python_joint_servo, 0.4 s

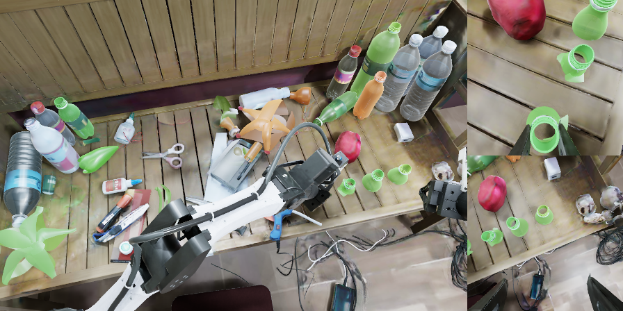R joints -19 81 69 -45 -8 -12, 350 -406 179, 56 -4 -83, -8 -100 0, 79. L joints -50 142 118 -28 0 0, 405 -170 44, 41 -47 -78, -76 -65 -1, 26. Camera 52 13 797, 49 5 -87, 11 -99 0
right.servo_j([-0.338, 1.420, 1.197, -0.781, -0.138, -0.209])
right.gripper.move(0.079)
left.servo_j([-0.877, 2.481, 2.061, -0.486, -0.006, -0.007])
left.gripper.move(0.026)

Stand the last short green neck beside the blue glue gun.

right.gripper.move(0.080)
left.servo_j([-0.888, 2.529, 2.103, -0.445, 0.009, 0.002])
left.gripper.move(0.021)
